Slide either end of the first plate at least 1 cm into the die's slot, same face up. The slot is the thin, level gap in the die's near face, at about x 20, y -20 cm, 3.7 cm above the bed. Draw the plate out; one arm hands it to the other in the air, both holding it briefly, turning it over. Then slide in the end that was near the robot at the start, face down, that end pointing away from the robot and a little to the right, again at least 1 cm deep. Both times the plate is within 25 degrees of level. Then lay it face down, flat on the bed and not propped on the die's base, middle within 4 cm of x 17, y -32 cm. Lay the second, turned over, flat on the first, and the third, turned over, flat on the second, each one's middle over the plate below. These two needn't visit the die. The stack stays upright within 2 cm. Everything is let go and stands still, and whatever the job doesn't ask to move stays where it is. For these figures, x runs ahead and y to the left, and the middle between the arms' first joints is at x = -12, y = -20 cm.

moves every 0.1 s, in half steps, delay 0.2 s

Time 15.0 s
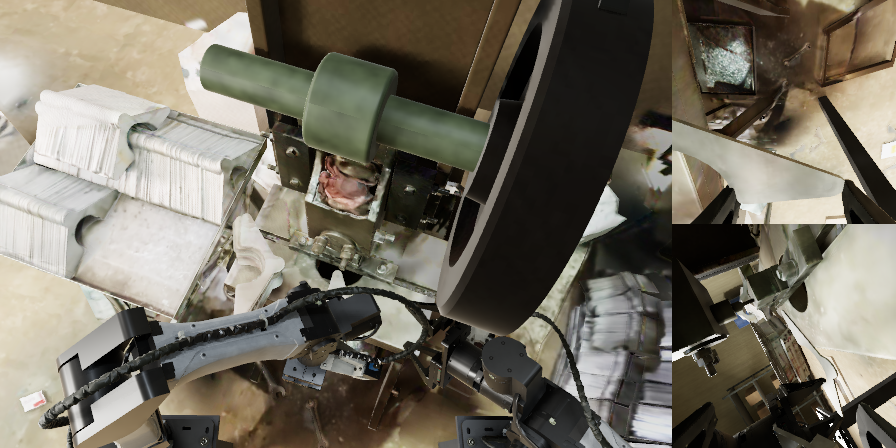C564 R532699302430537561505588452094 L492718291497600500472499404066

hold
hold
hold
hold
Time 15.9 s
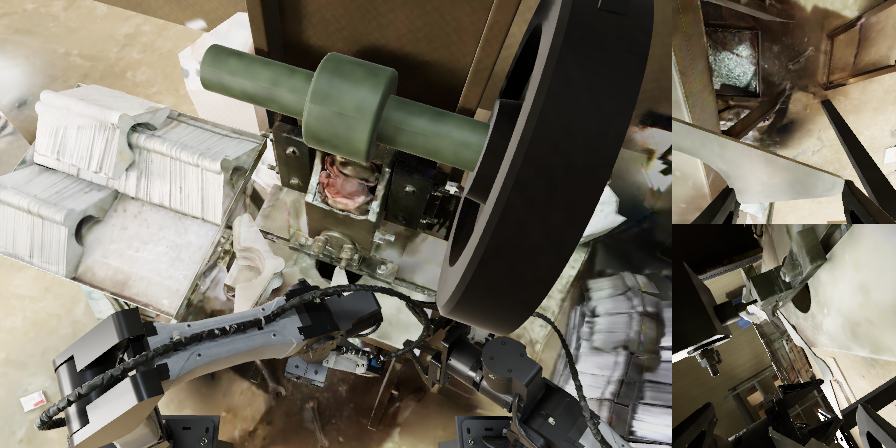C564 R532698302430536561504588453094 L494716292500600502473502404066

L498522504496498508490
L494518499496500505490
L496516498496500505490
L496516498496500505490
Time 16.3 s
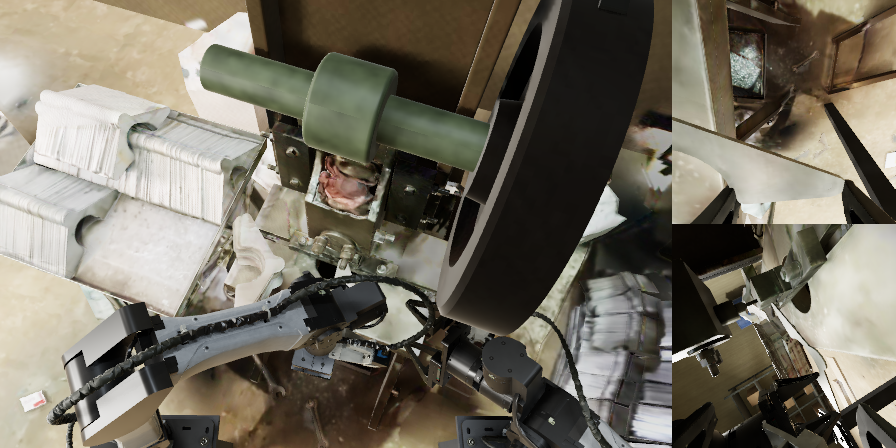C564 R532698303430536561504588453094 L496716295500600503475503403066

L496516498496500505490
L496516498497500507490
L496516498497500507490
L497514499
L497510499
L497510499
L496510498
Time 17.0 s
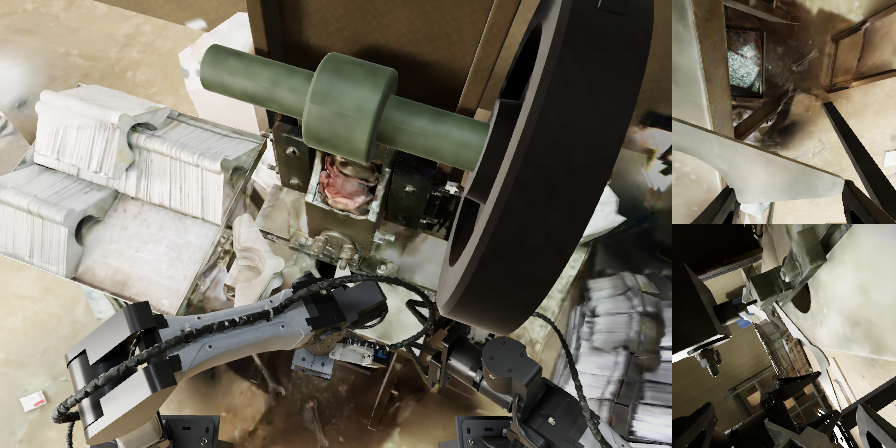C564 R532698302430536561504588453094 L496717295499600502475502403066

L496510498
L496510498
L496510498
L496510498
L496510498
L497506499
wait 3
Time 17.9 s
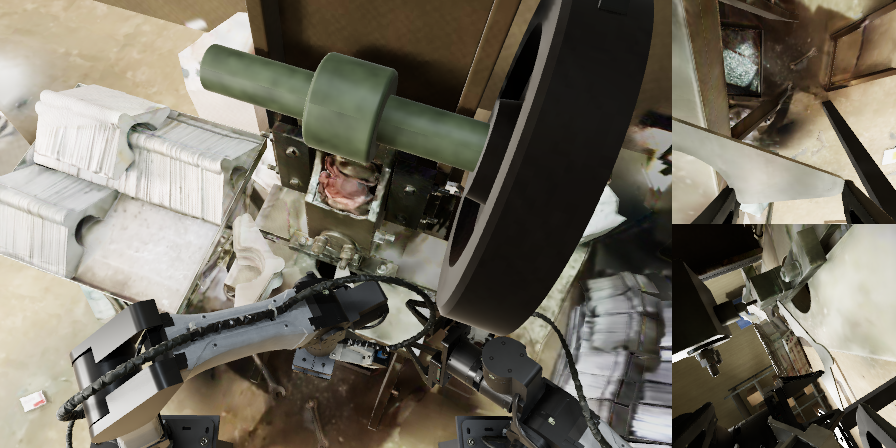C564 R532699303430536561504588453094 L496718295498600502475501403066

L496500505500498500490
L492500510500496500490
L490500517500494500490
L489500519500492500490
L500502517
L509504518
L516504513
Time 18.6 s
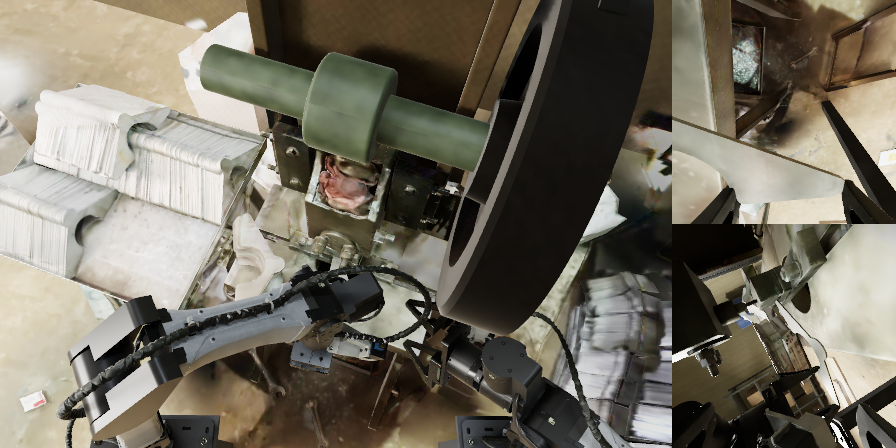C564 R532699303430536561504588453094 L495718297498600501479500402066

L517504510
L512502507
L505500504
hold
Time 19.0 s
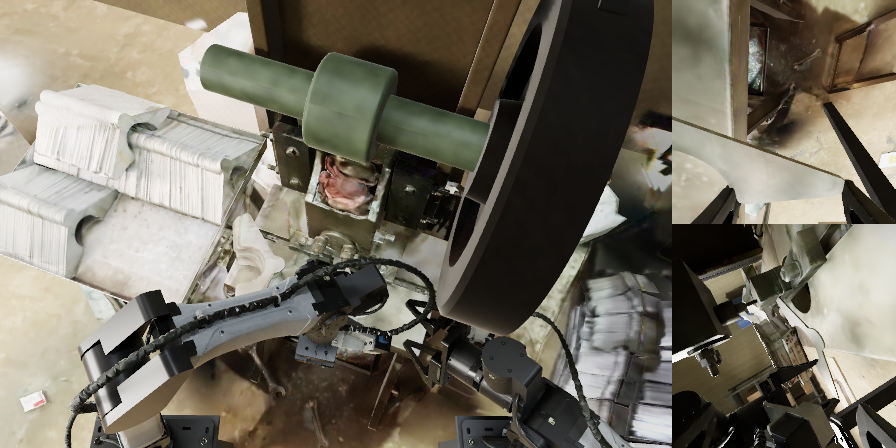C564 R532699303430536561504588453094 L497719300498600501480501402066

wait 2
L497500495
L493500490
L483498478498504501490
L475498466498508501490
L463494448498512501490
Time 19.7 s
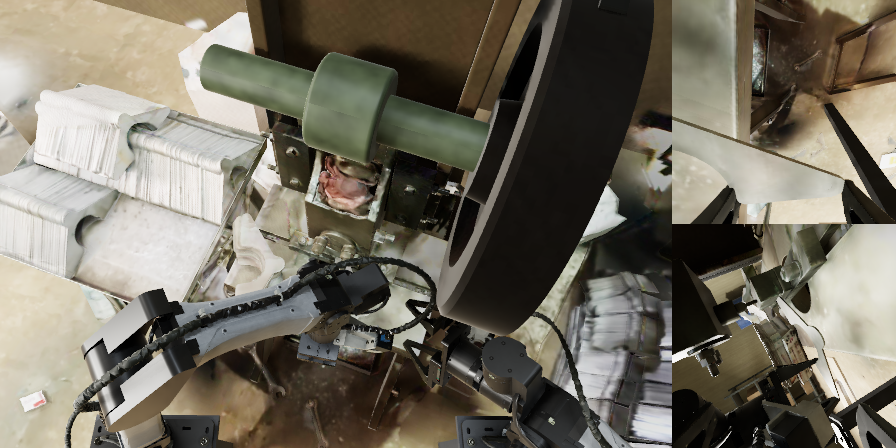C564 R532699303430536561504588453094 L497719300498600501480501402066

L455490434498514501490
L459484429493528493490
L464480435489540483490
R489486498504498502500 L480474456485562467490
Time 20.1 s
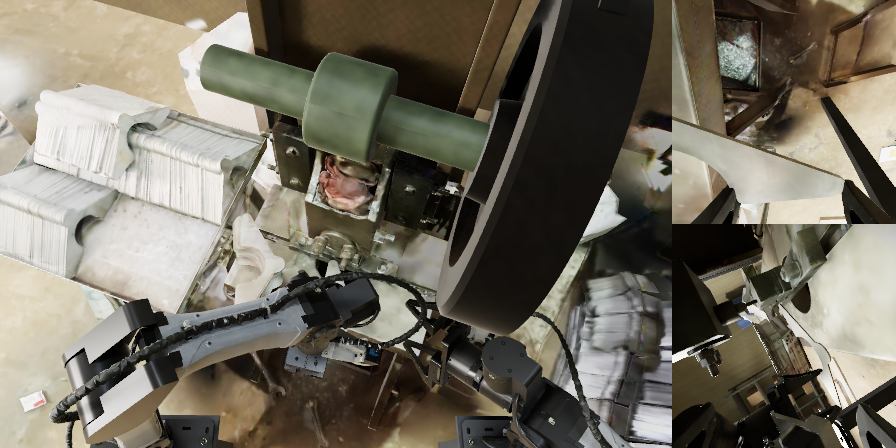C564 R532699303430536561504588453094 L491718292496600501474500403066

R476472497511494505500 L496470469480580453490
R447434492524488515500 L495458479489588440490
R422396492537484526500 L488448479498592432490
R406356486547484538500 L459432467518572433490
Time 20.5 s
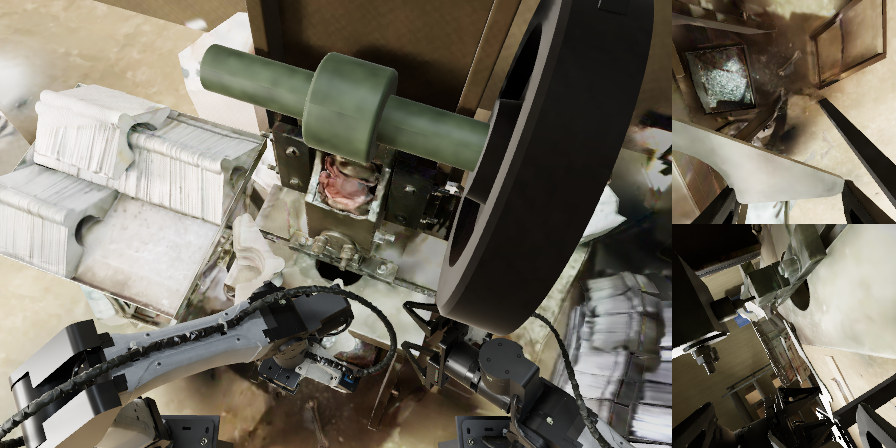C564 R531698302429536560506589454094 L486715288508599494452499412066

R402322486553488551500 L438420462531548438490
R406292481555494564500 L431408469548518442490
R414280476552500574500 L433402482556496443490
R426284473542504578500 L457400493562494442490
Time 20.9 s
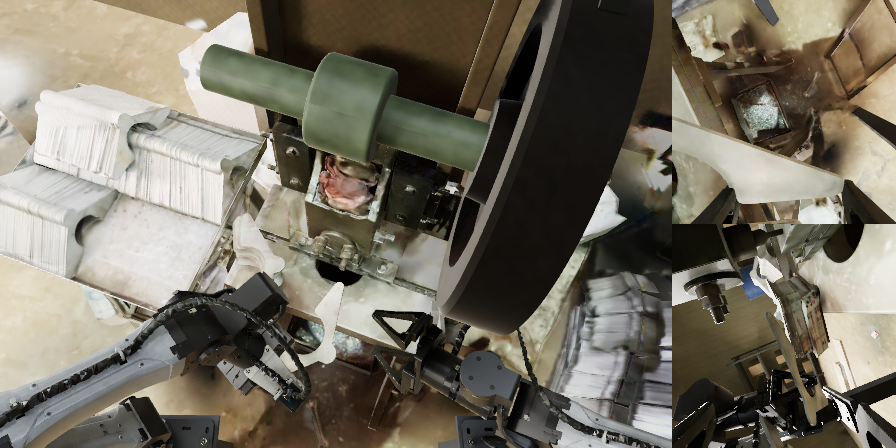C564 R516688297418520554502595468094 L477704286537593500435526429066

R435288471534506579500 L473400503569498444490
R456322481523508566500 L521408505568518450490
R477352487516508557500 L557414510568534457490
R497398495511508538500 L579430507557538467490
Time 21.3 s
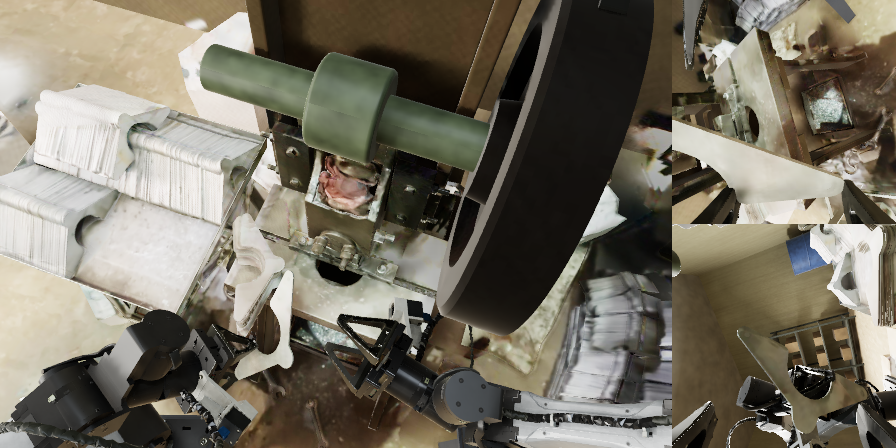C564 R500667291415489552478596483094 L469686285564570531453569445066

R503438498508504523500 L582440503548536470490
R504460499506502513500 L559452506534524475490
R501470497506500508500 L540462509523512480490
R498476497503500505500 L522484507513506491490
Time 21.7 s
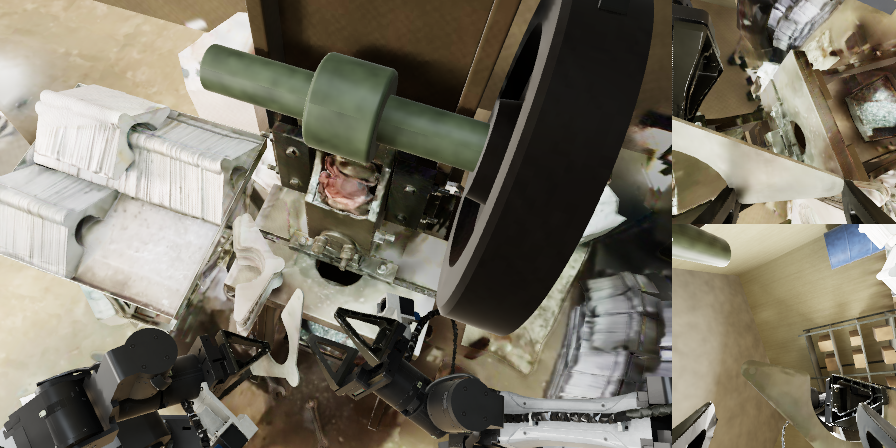C564 R498654290420472554461591488094 L476679284577554533454584470066

R498478497505500504500 L512502504507506500490
R496480498 L509504503506504501490
R497478495 L510500501504504499490
R495480496 L511494498506504494490
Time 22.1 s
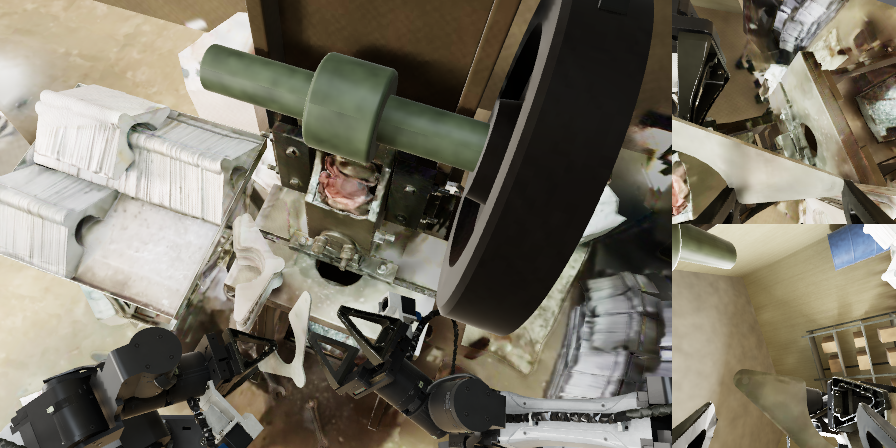C564 R499654290421471555459591489094 L478678285578553533454585474066

R495480496 L509492499506504494490
R495480496 L511490498504506492490
R495480496 L511490498504506492490
R495480496 L512490497504506492490
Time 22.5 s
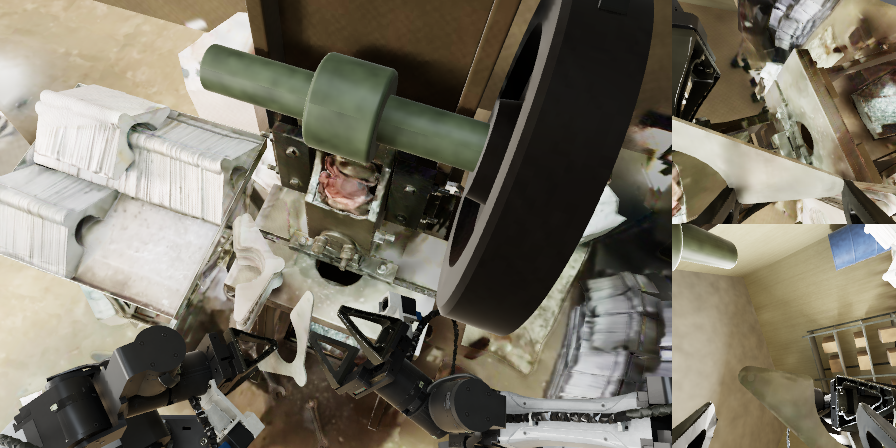C564 R499654290421471555459591489094 L478679285577554534452584473066

R495480496 L514490496504506492490
R495480496 L512490497504506492490
R495480496 L512490497504506492490
R495484496 L512490497504506492490
R497490495 L512490497504506492490
R497496495 L512490497504506492490
R498496497 L512490497504506492490
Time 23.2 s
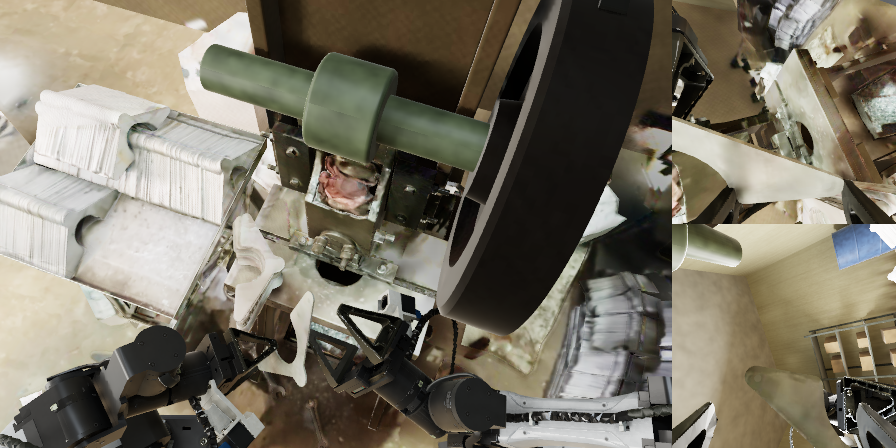C564 R499652291422469555458590490094 L478679285577554534452584473066

R498496497 L512490497504506492490
R497496495 L512490497504506492490
R497496495 L512490497504506492490
R497496495 L512490497504506492490
R498498497 L512490497504506492490
R498498497 L512490497504506492490
R497498495 L511490498504506492490
R497498495 L509490499504504492490
R497498495 L506490498504502495490
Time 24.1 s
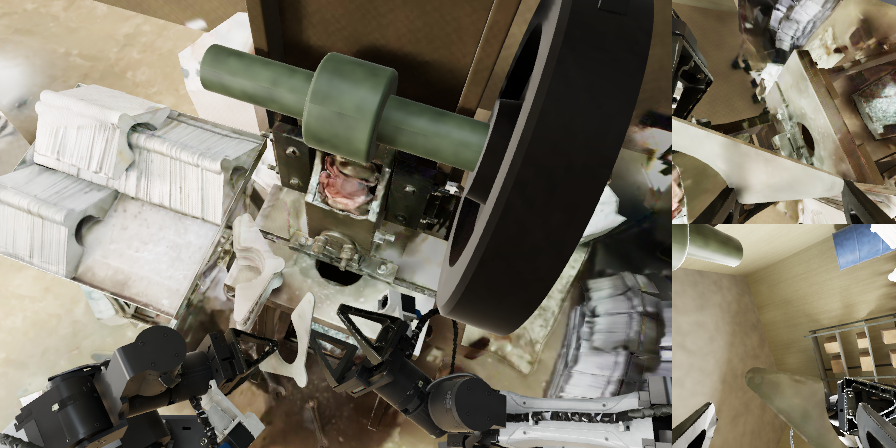C564 R499651291422469555458590491094 L478679285577554533453584474066

R497498495 L503492498
R498498497 L502492499
R498498497 L501492502
R498498497 L501492502
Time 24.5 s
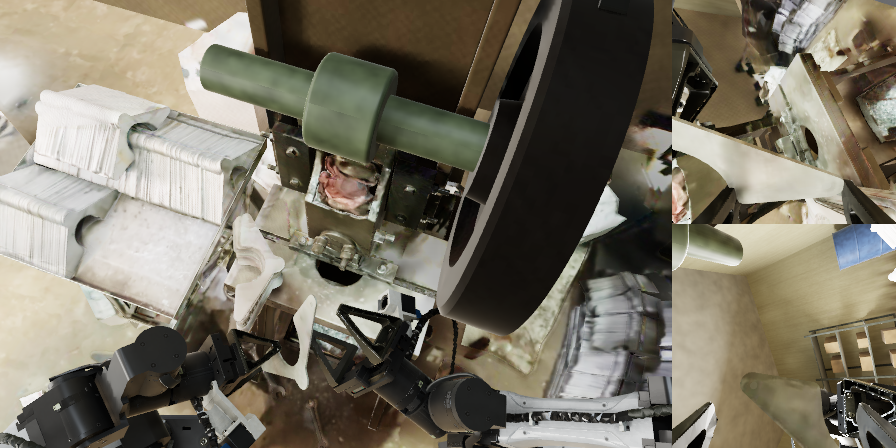C564 R499651290422469554458590491094 L479679285579553532453585476066

R498498497 L501492502
R498498497 L499492503
R498498497 L499492503
R498498497 L499492503
L499492503
L499492503
L499492503
L499492503
R494496502 L499492503
R487492506499500503500 L499492503
R474484515 L499492503
R464482522501500504500 L499492503
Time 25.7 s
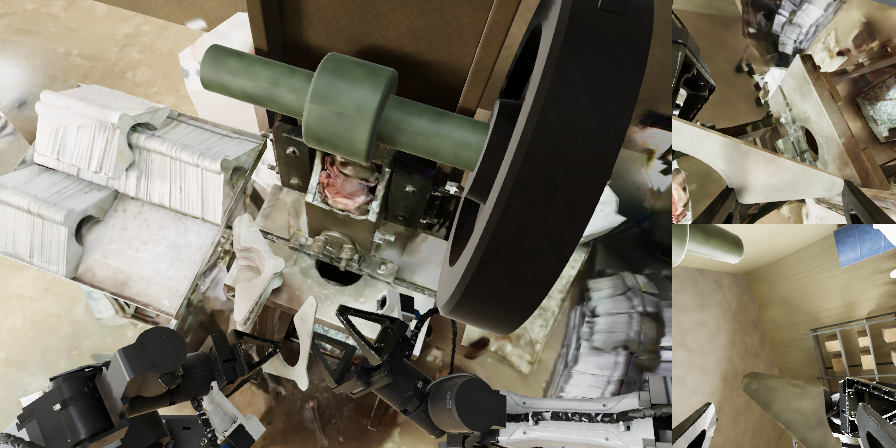C564 R498650290422468554457590491094 L479679285579553532453585476066

R468480521 L499492503
R477484520 L499494503
R492490513 L499494503
R498496511 L499496503
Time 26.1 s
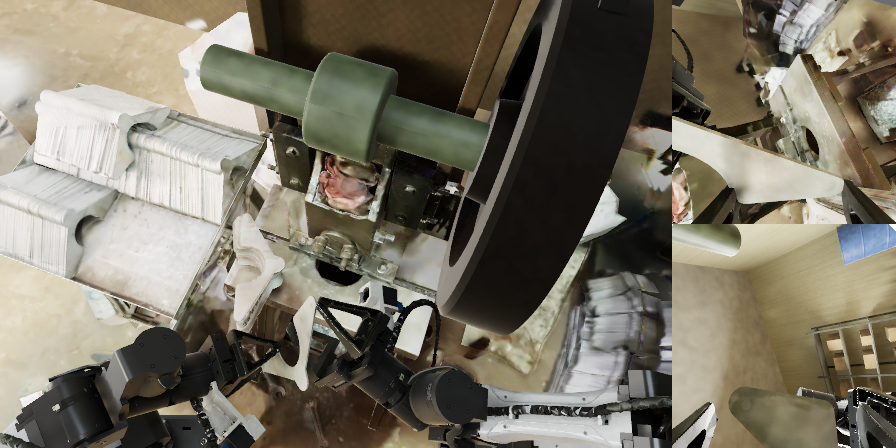C564 R492647292422467553456590492094 L479679285579552533454585476066

R500506507
R500506507
R500506507
R500506507
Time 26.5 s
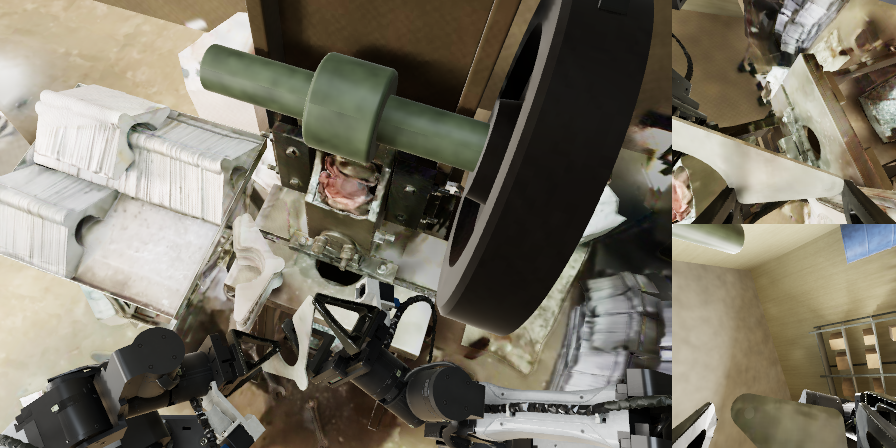C564 R491646292422466552456589492094 L479678285579551533454586476066

R501506509
R501506509
R500506507
R500506507
R500506507
R500506507
R500506507
R502504506
R502502506
R503502508
R501500509
R502498511498502501500
R502500511
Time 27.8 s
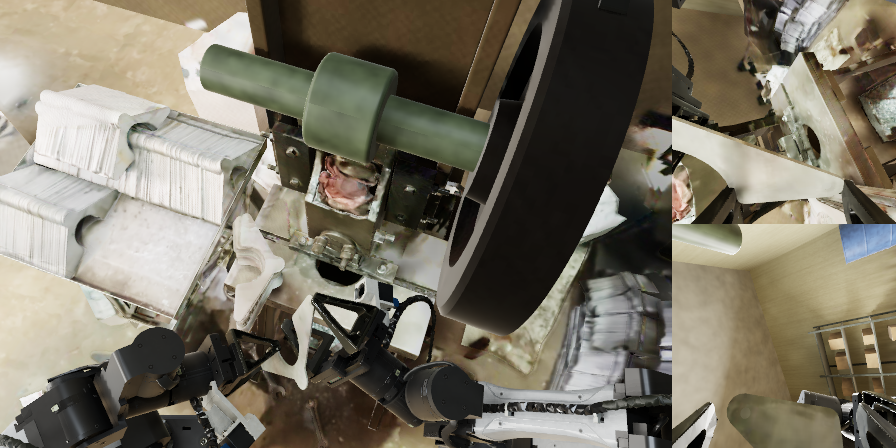C564 R491646293422466552456589491094 L479678285579551533454586476066

R501502509
R502502506
R502502506
R502502506
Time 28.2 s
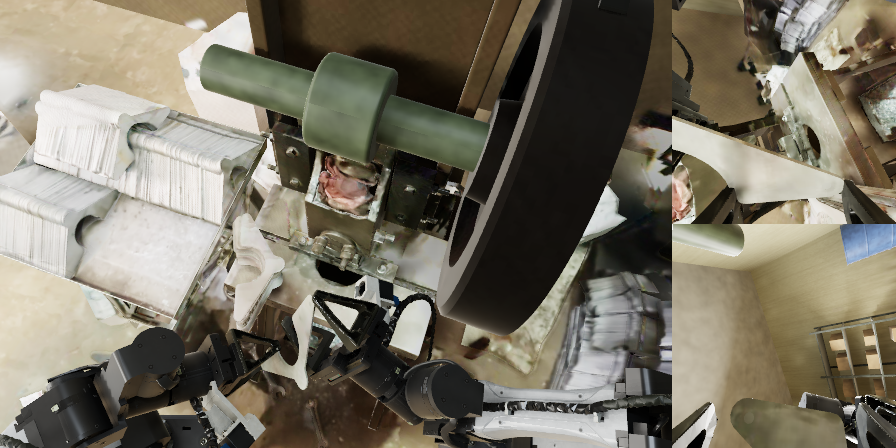C564 R491646293422466553455589492094 L479678285579551533454586476066

R502502506
R502502506
R502502506
R501502504
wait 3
R498502501502502499493
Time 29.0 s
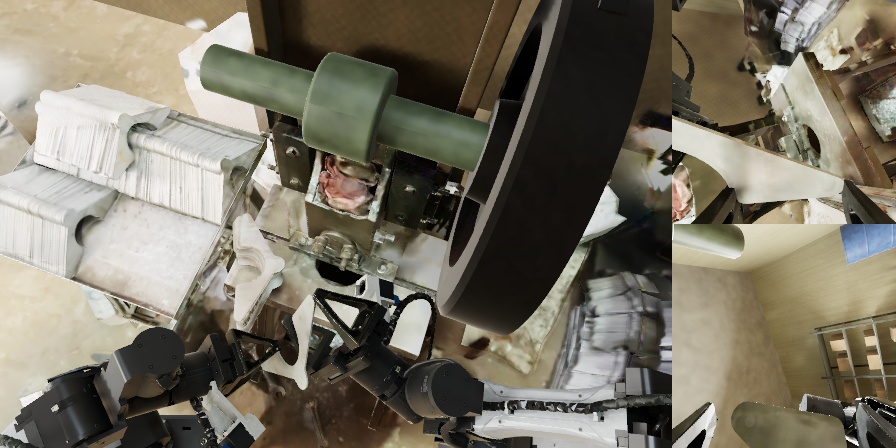C564 R491646294422466553455589491094 L479678285579551533454586476066

R498502501502502499493
R500502500502502499486
R503498501500502500486
R503498501501502502486
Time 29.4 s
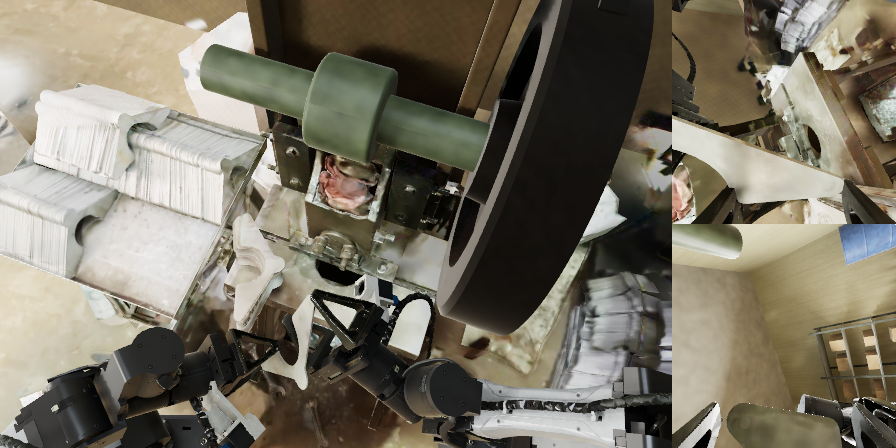C564 R491647294422466553455589491085 L479678285579551533454586476066

R503498501501502502486
R503498501501502502486
R502498499499500503486
R502496496496498505486 L502498503
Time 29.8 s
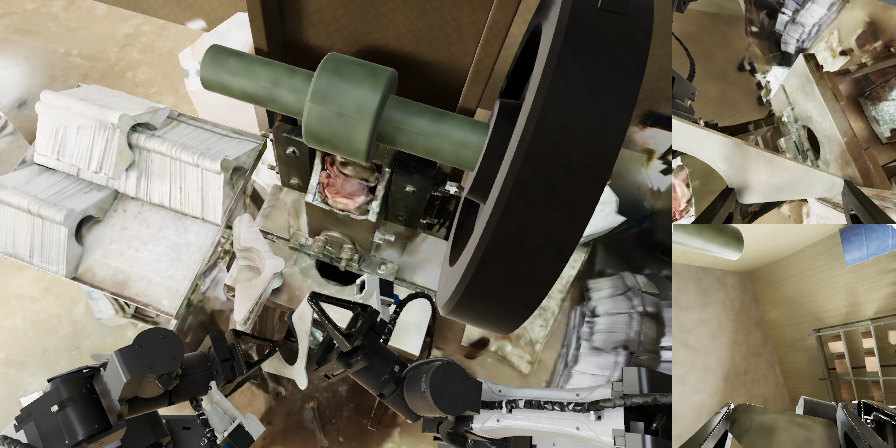C564 R491647295423467554457590493067 L479678285579552533455585475066

R502496496496496505486 L502498503
R502496496496496505493 L502498503
R502496496494496506493 L502496503
R502496496494496506493 L502498503
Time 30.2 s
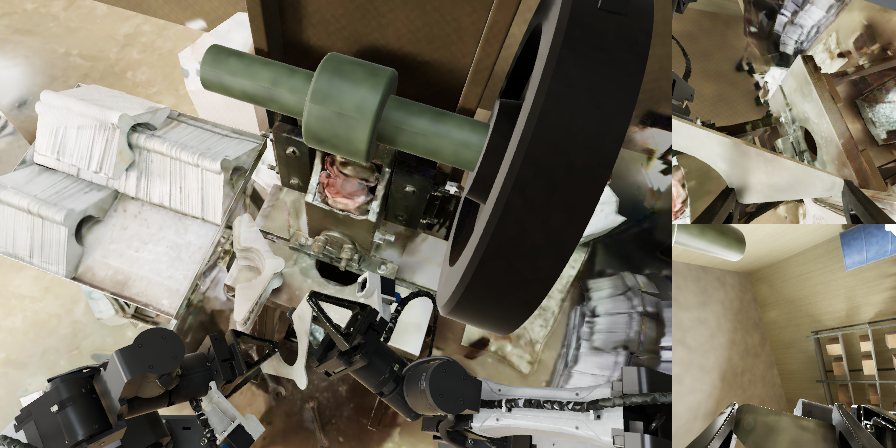C564 R491647295423467554457590495063 L479679285579552532455585473066

R502496496496496505490 L502498503
R502496496496496505490 L502498503
R502496496494496506490 L502496503
R501496494494496506490 L502498503
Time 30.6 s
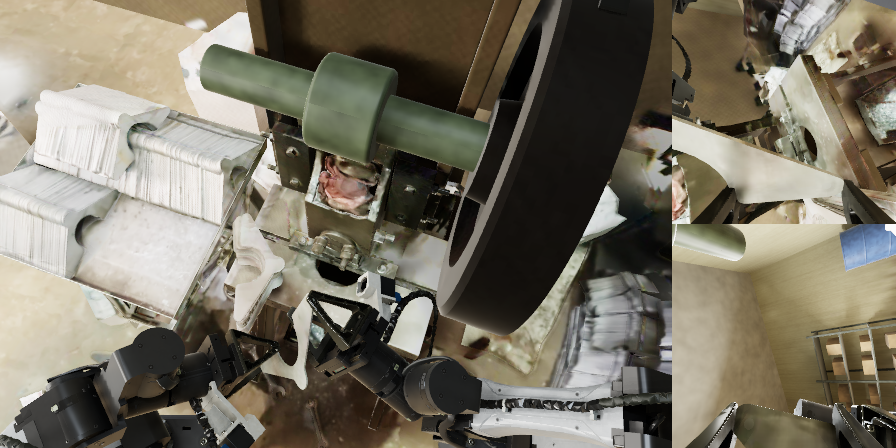C564 R491647295423467554457590495063 L479679285579552532455585473066

R502496496496496505490 L502498503
R502496496496496505490 L503496505
R502496496494496506490 L502498503
R501496494496496505490 L502498503
R502496496496496505490 L502498503
R502496496494496506490 L502498503
R502496496496496505490 L502498503
R502496496496496505490 L502496503
R502496496494496506490 L502496503
R502496496494496506490 L502498503
R502496496494496506490 L502498503
R502496496494496506490 L502498503
R502496496494496506490 L502498503
R502496496494496506490 L502498503504502499524
R502496496496496505490 L502498503504502499524
R501496494 L501502502500500500516
R502496496 L494516494492498506500
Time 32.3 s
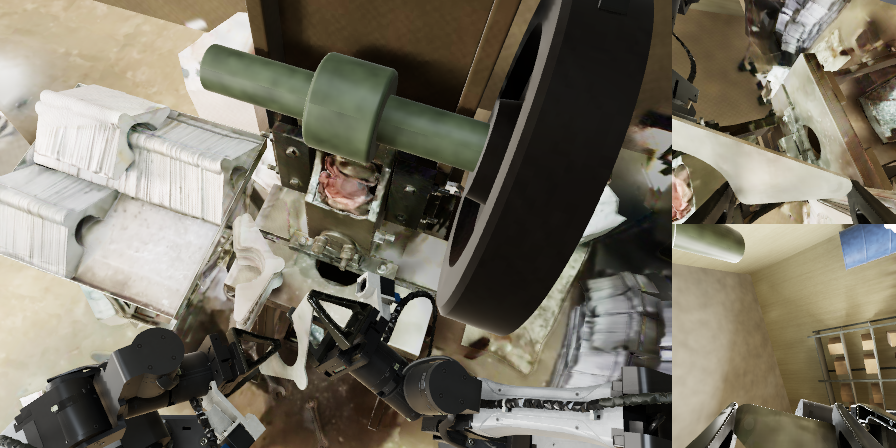C564 R491647295423467554455589490063 L480676286581548534456588479088

R502496496506502498490 L492518496489498505500
R501498494506502498490 L492518496489496505500
R501498494507502496490 L486514493489498505500
R502498496507502496490 L478510488489498505500
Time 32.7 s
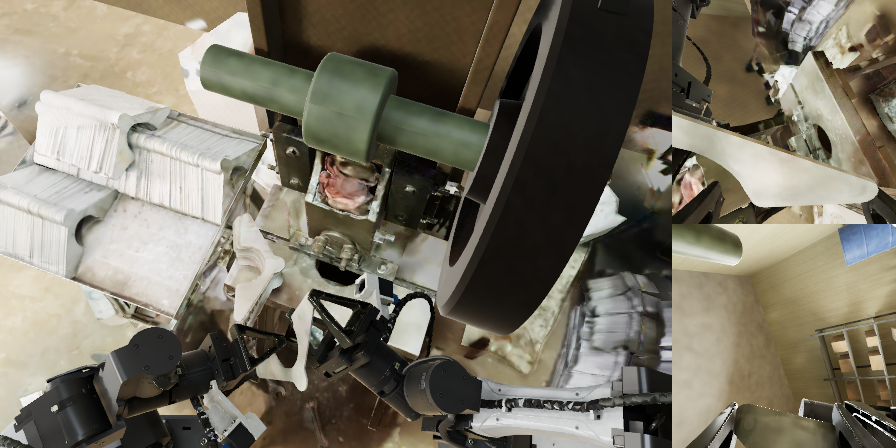C564 R491647295423467554454588489063 L480676286581548534456588481089

R502498496507502496490 L461498481486498504500
R501498494508502494490 L448492472484496506500
R499506484517500486490 L449500467481500508500
R501512473527498479490 L455524462477502513500
